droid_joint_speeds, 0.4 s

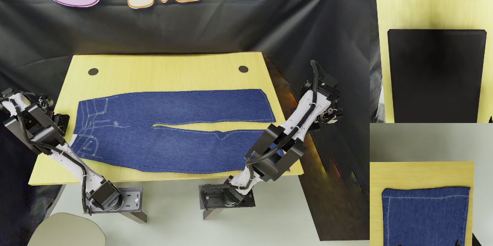R joints -47 92 90 -74 14 42, 201 -499 212, -1 -33 -94, -100 -1 1, 39. L joints 46 132 111 -61 9 45, 349 563 50, 20 0 -98, 2 -100 1, 91. Camera -156 -31 877, 51 -3 -86, -4 -100 2

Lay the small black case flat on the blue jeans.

[0.00, 0.00, 0.00, 0.00, 0.00, 0.00, 0.56, 0.00, 0.02, -0.05, 0.07, -0.01, 0.00, 0.00]
